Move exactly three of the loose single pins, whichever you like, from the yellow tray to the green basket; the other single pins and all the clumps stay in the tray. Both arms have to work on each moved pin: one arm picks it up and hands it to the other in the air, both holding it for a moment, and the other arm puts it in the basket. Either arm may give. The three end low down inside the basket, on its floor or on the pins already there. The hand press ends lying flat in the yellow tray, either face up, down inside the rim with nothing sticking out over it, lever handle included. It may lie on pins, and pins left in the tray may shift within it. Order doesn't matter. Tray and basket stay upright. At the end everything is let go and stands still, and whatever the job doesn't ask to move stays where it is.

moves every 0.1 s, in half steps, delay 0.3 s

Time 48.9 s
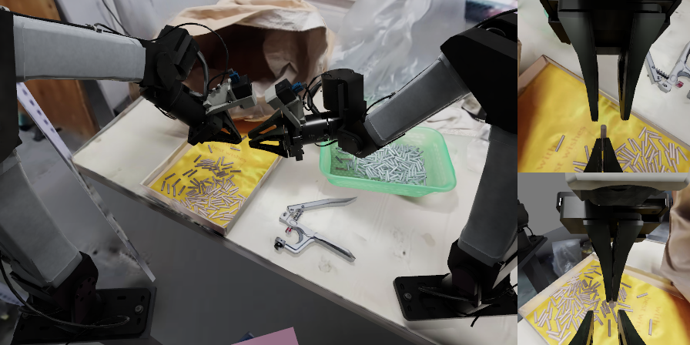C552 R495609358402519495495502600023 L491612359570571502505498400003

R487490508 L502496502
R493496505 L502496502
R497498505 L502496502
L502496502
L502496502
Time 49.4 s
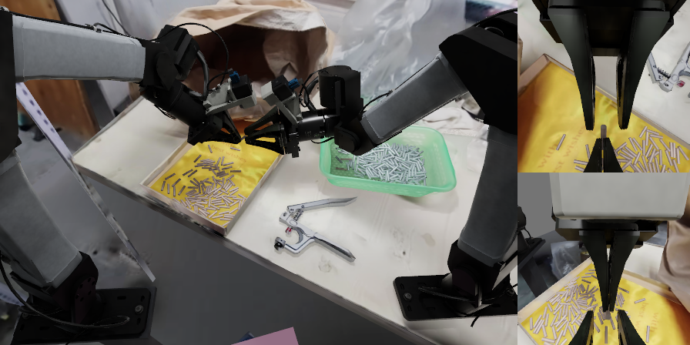C552 R493608359402519496496501600023 L490612359570572502505498400003

hold
hold
hold
hold
R500500500500500500477
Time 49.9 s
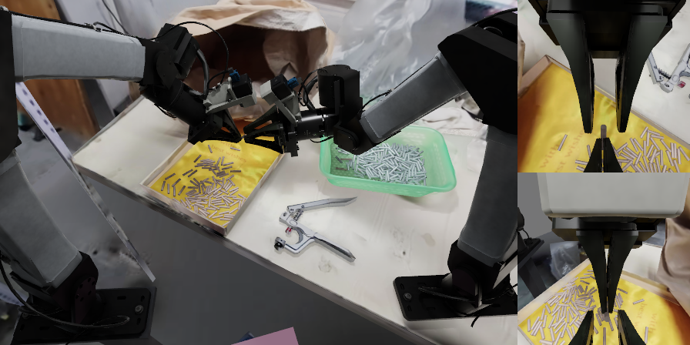C552 R493607360402518496496501600023 L490612360570571503505499400003

R500500498500500500477
R500500498500500500494
hold
hold
hold
hold
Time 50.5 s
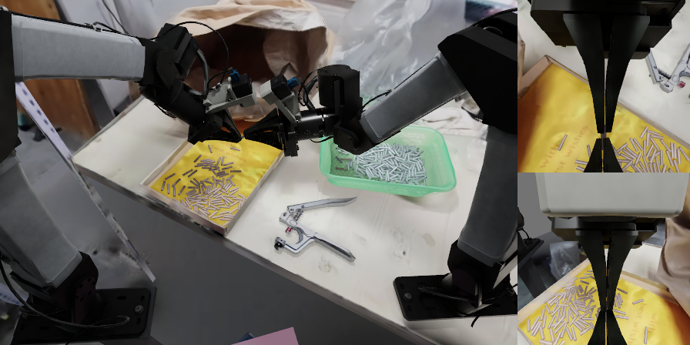C552 R493607360402518496496501600003 L490612359570571503505499400003

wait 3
L500500500500502500514
L500500500500502500514
L500500500500502500510
R504502501 L499506496
R505502503 L499506496
R505502503 L499506496
R521500503 L490508487501504504529
R537498503 L481510478501506508529
R555496501499500494497 L502510459504512514514
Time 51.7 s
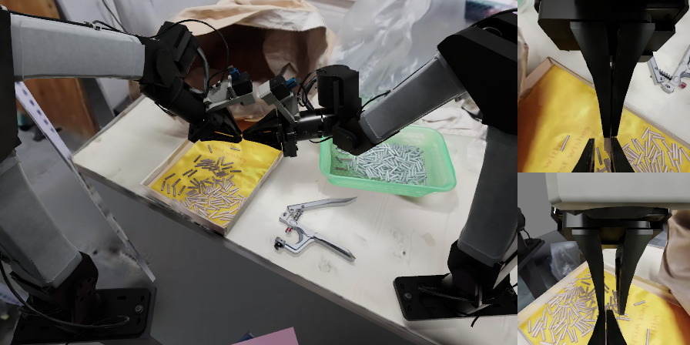C552 R492607359402518496496500600003 L491611360570571503505500400016

R570494496501500492497 L527512444507516521500
R566478495510496497497 L540518438508516525500
R568478495512496496497 L547524431506518527500
R574486492511496492497 L544526435504514532500
R580486491513496490497 L546524435506512531500
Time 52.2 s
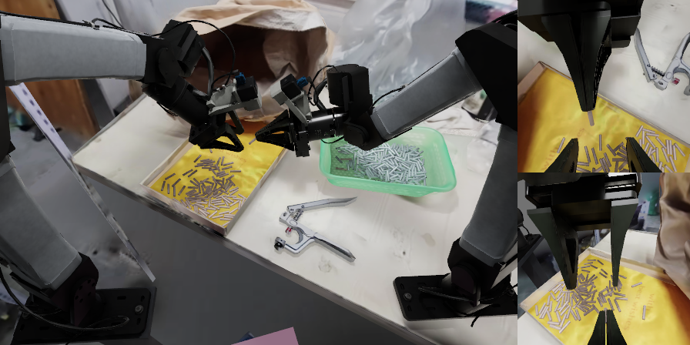C552 R500609361403524498499506600003 L493610355567574501497504400044

R555480492518494496497 L531514461507506523500
R552476497522492499497 L534508467509504523500
R558476498518492496497 L539508462510506527500
R570472507519494493497 L555512448510512529500
R544458514529494502497 L538518467507506523500
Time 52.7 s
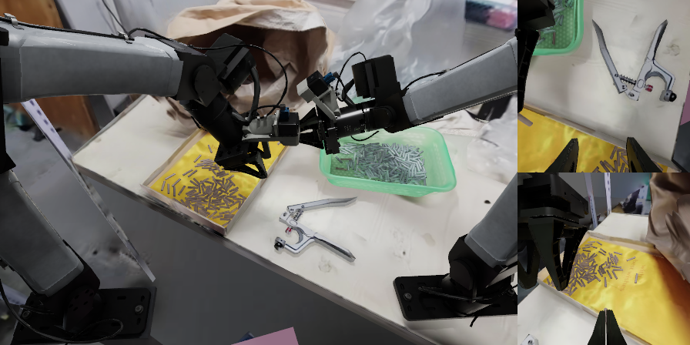C552 R514610360406533498502510599003 L504613342555584495482506402044

R545456516533492502497 L532528469506504527500
R554464511524494497497 L536530465508506529500
R569466515524496495497 L554526452510512531500
R547466518528494498497 L538524467508506525500
R549474519530494496497 L536528471509506525500
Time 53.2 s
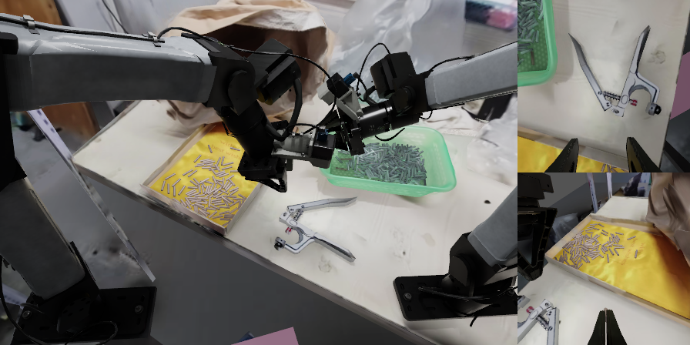C552 R526611359409542497503513599003 L514611333543590495470509405044

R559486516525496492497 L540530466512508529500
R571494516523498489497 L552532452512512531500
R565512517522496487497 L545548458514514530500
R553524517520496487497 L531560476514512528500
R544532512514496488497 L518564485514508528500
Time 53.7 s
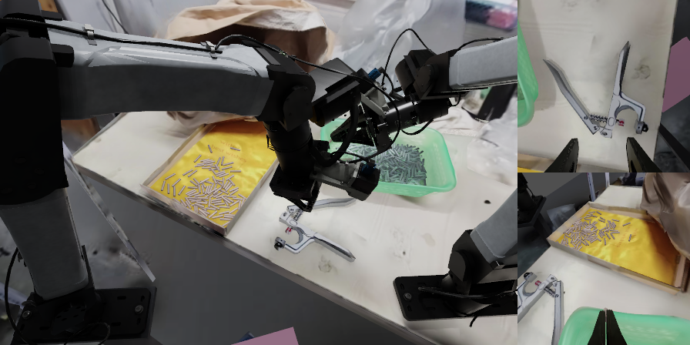C552 R538609360412547499504510599003 L524613322530595495458508410044

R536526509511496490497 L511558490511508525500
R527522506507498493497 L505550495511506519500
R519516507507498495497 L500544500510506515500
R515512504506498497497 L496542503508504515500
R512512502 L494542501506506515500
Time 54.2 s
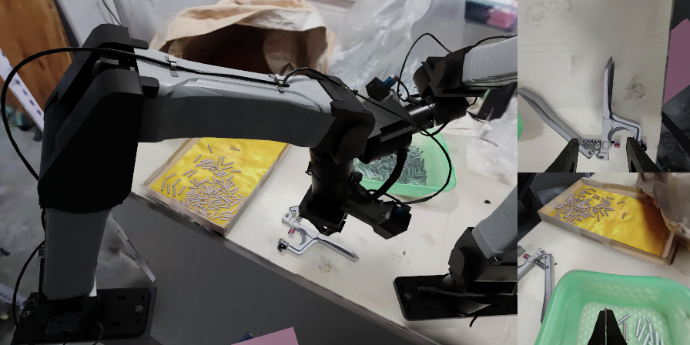C552 R548615361416555502504503600003 L532620316517599498449507415044

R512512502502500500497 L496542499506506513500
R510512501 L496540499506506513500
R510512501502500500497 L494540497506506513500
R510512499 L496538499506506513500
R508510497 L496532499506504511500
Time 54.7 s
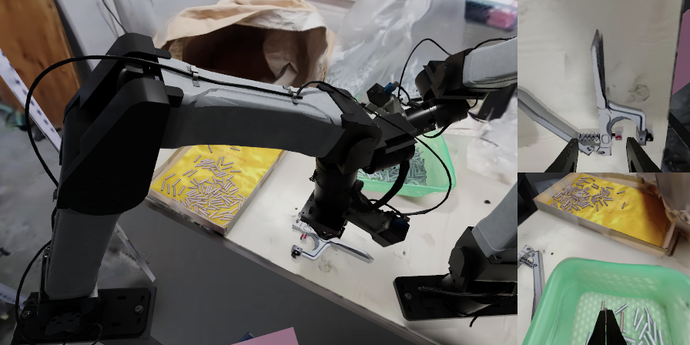C552 R550617362418557502504502600003 L532624317512599500446506416044

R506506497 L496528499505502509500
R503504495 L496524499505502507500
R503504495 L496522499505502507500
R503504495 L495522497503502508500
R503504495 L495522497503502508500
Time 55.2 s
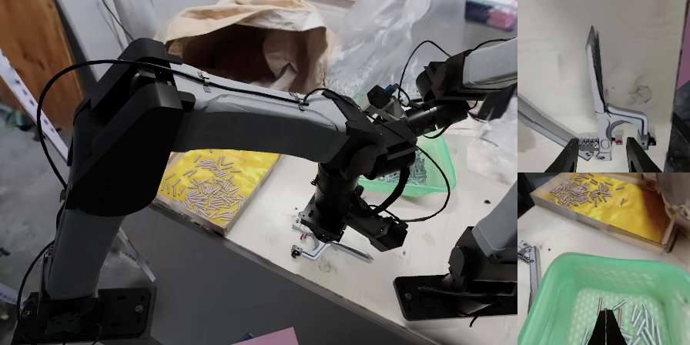C552 R551619362419558503504501600003 L531626317510600500445506417044

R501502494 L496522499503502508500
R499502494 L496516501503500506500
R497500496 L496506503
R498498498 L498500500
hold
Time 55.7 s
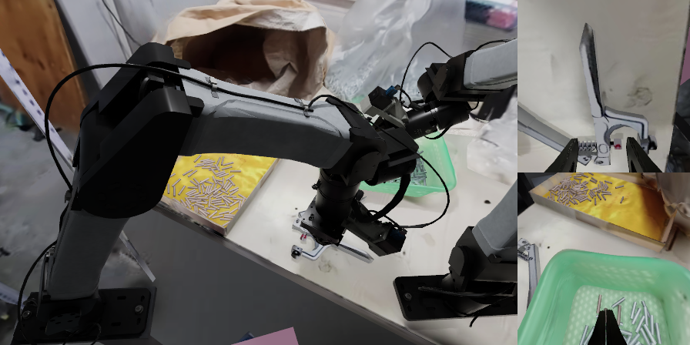C552 R552619362419558503504500600003 L531629316507600501444505417044

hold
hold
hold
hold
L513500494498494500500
